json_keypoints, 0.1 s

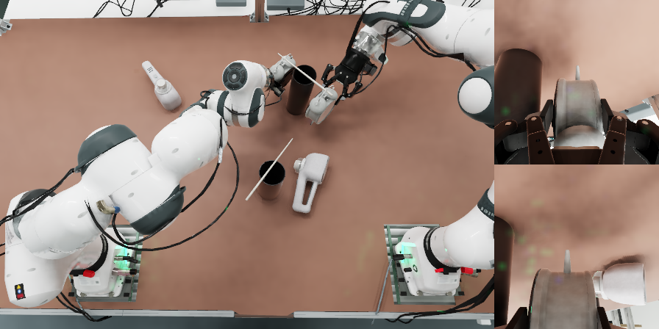R 506 -242 125, -63 52 -58, -69 -72 10, 59. L 579 -47 125, 49 -34 -80, 68 72 11, 60. Camera -41 36 1041, 32 1 -95, -1 -100 -2
{"right": {"points": [581.6, -303.8, 194.7, 533.6, -213.2, 120.7, 479.3, -270.5, 128.3]}, "left": {"points": [519.6, -5.8, 221.2, 606.0, -18.0, 129.7, 551.5, -75.4, 120.6]}}

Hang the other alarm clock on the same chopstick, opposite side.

{"right": {"points": [582.1, -304.1, 194.2, 520.2, -228.1, 122.3, 493.4, -256.4, 126.1]}, "left": {"points": [520.6, -4.2, 221.7, 593.0, -31.1, 127.7, 566.1, -59.6, 123.4]}}
